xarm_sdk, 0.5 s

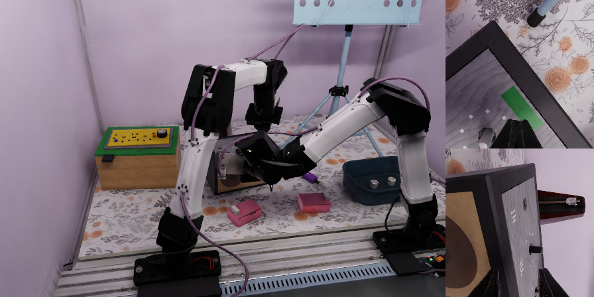R 257 113 151, 92 24 -31, 33 -6 94, 22. L 365 9 162, 31 -16 -94, -45 -89 0, 0. Camera -568 289 688, 84 -13 -52, -15 -99 1
right.set_servo_cartesian([256.8, 112.8, 150.9, 107.9, -7.7, 102.0])
right.set_gripper_position(197)
left.set_servo_cartesian([364.8, 9.0, 162.3, -179.8, -20.5, -27.0])
left.set_gripper_position(0)

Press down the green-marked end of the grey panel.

right.set_servo_cartesian([254.5, 136.4, 163.6, 103.8, -7.6, 103.6])
right.set_gripper_position(189)
left.set_servo_cartesian([364.7, 8.9, 162.4, -179.8, -20.5, -27.0])
